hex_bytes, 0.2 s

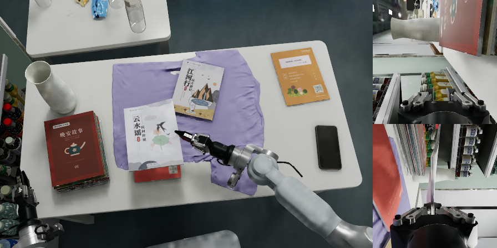R -30 1008 338, -90 6 43, -5 -100 4, 5. L -518 1022 211, -38 18 91, 8 98 -17, 26. Camera 1133, 0 94 34, 100 0 0

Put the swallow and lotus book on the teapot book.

948872A11823803808FFF7E080181980F7D580BB67
